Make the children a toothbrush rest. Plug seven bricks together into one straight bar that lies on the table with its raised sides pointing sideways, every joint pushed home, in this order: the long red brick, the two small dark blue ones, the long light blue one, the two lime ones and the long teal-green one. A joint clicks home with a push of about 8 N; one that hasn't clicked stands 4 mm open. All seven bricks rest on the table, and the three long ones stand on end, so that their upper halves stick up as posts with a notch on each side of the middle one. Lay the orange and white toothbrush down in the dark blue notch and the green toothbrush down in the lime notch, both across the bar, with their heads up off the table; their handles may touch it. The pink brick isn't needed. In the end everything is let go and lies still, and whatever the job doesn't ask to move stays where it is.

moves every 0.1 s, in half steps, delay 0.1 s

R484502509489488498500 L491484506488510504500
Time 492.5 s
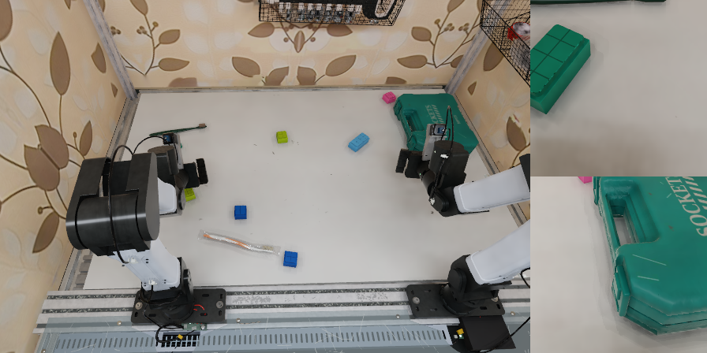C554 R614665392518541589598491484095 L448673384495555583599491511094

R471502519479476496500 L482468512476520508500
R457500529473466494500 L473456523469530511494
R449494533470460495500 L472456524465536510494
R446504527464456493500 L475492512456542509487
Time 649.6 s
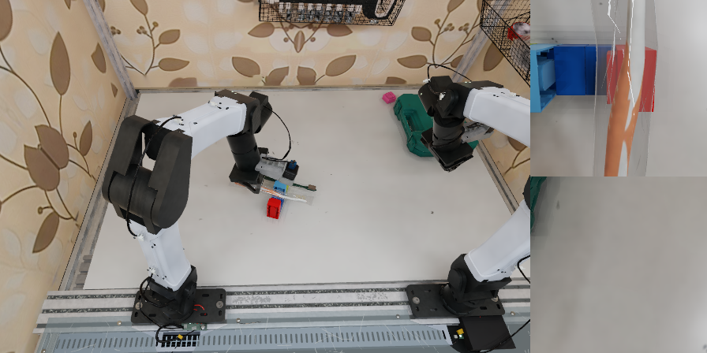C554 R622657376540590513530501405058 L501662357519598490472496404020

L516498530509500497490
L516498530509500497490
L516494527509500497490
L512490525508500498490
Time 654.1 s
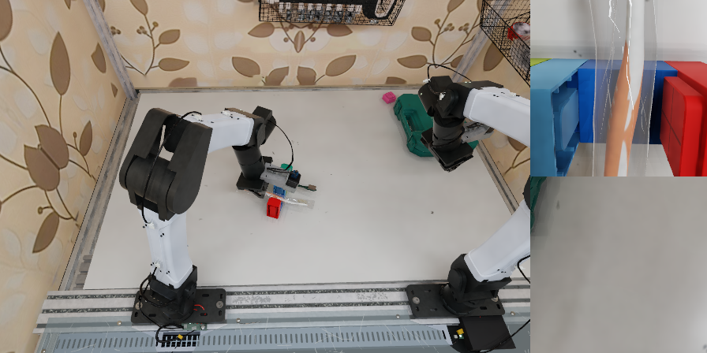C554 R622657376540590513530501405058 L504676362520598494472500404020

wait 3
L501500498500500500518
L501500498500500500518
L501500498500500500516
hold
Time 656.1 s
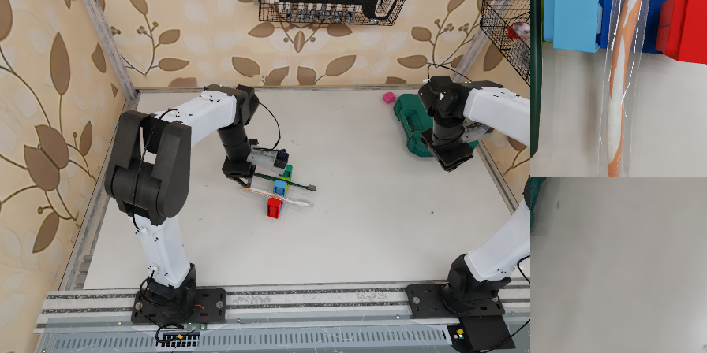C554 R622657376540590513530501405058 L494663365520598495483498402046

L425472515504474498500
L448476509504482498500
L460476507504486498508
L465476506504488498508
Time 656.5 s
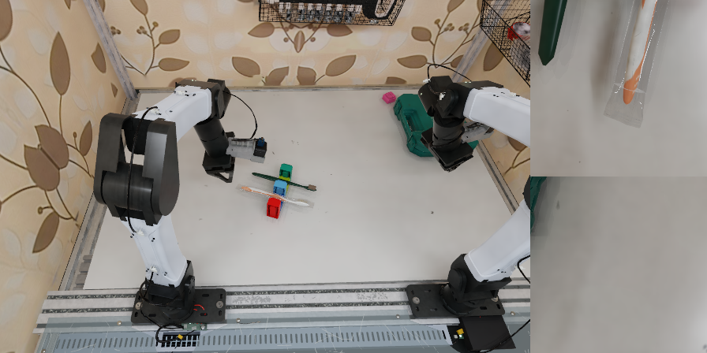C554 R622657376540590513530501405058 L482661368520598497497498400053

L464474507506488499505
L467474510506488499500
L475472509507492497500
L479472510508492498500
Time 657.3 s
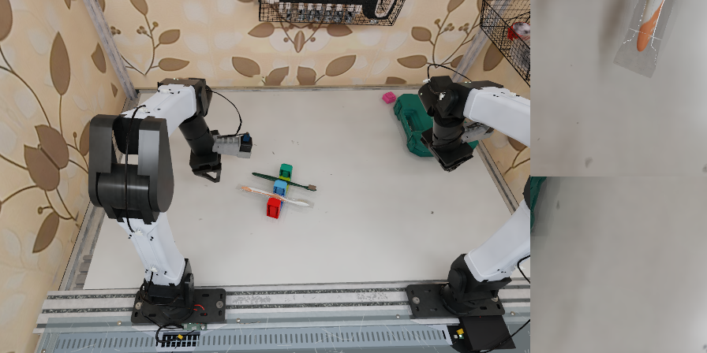C554 R622657376540590513530501405058 L474661369520598498507496400059

L488472511508496498500
L494472508508498498500
L497474508508500498500
L500474507508500498500
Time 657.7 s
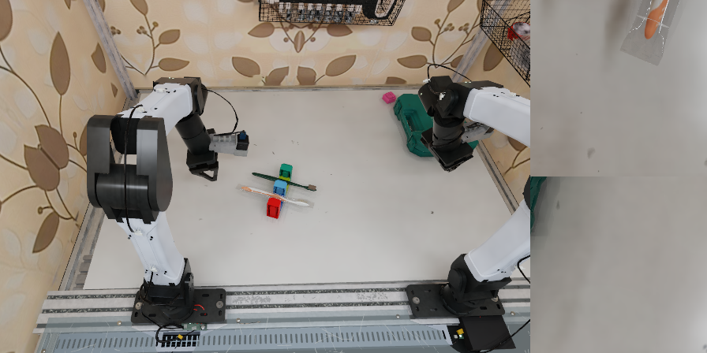C554 R622657376540590513530501405058 L472660370520598499509497400059

L499474509508500498500
L500474507508498498500
L498476506508498498500
L499482504
L499492502
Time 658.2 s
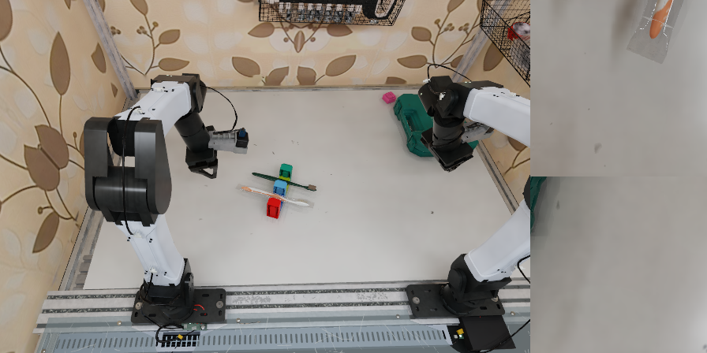C554 R622657376540590513530501405058 L472658370521598501509499400059

hold
hold
hold
hold
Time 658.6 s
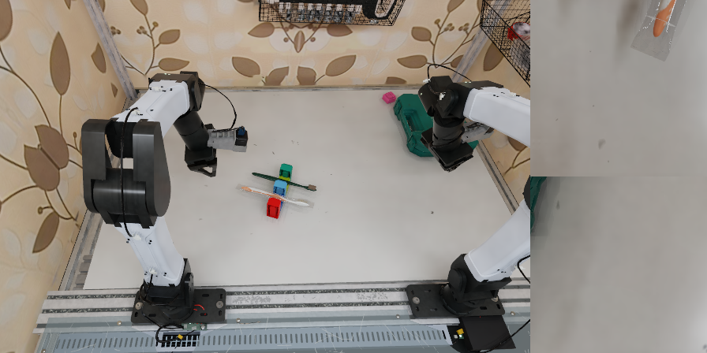C554 R622657376540590513530501405058 L472657371521598503510501400059

hold
hold
hold
hold
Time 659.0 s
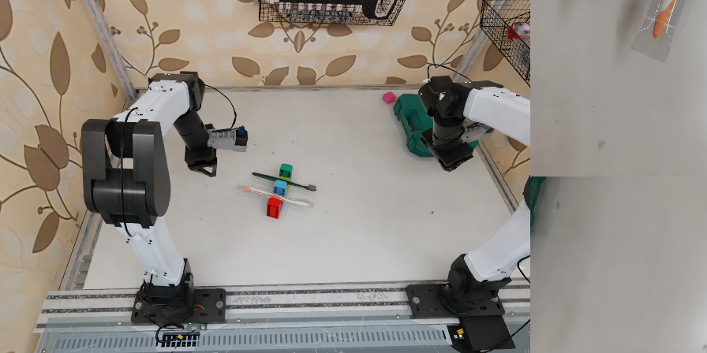C554 R622657376540590513530501405058 L472657371521598503510501400059

hold
hold
hold
hold
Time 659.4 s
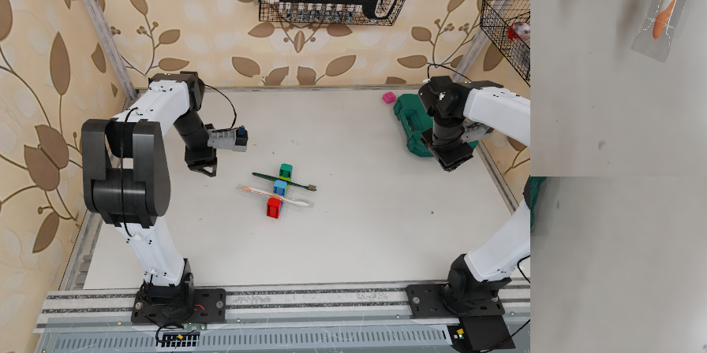C554 R622657376540590513530501405058 L472657371521598503510501400059

hold
hold
hold
hold
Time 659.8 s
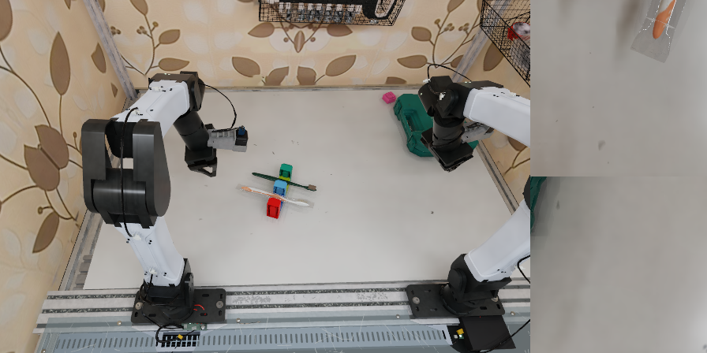C554 R622657376540590513530501405058 L472657371521598503510501400059

done
